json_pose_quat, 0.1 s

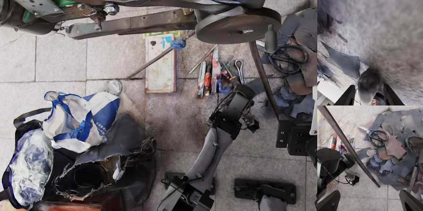R 276 -173 309, 49 2 -87, 1 -100 -2, 92. L 349 -56 24, 42 -24 -87, -45 78 -44, 44. Camera 300 -1 855, 1 30 -96, 0 -96 -30
{"right": {"position": [0.276, -0.173, 0.309], "rotation": [0.009, -0.967, -0.004, -0.254], "gripper": 0.092}, "left": {"position": [0.349, -0.056, 0.024], "rotation": [0.174, -0.279, 0.926, -0.184], "gripper": 0.044}}

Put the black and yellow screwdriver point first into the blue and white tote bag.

{"left": {"position": [0.350, -0.057, 0.019], "rotation": [0.171, -0.278, 0.928, -0.181], "gripper": 0.000}}
